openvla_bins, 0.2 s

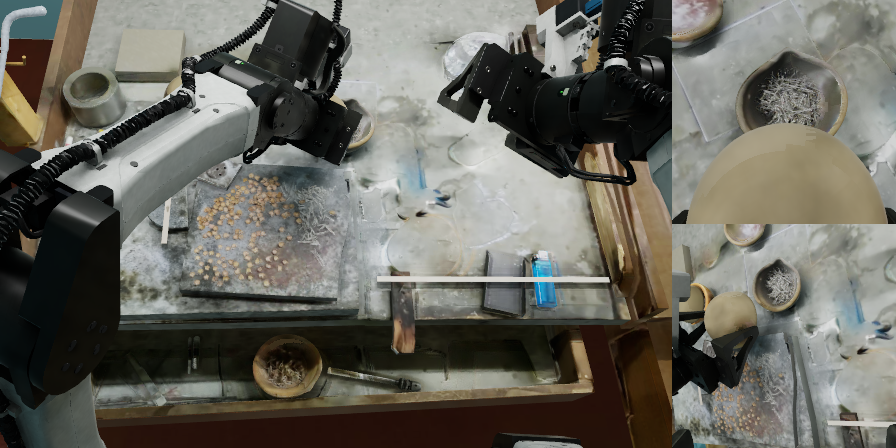R 151 -108 557, -42 -11 90, 82 37 43, 94. L -26 -134 723, 23 -8 97, 88 44 -17, 86. Camera 703, 6 -45 -89

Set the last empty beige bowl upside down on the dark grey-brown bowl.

128 129 128 128 128 128 255 128 128 128 128 128 128 204
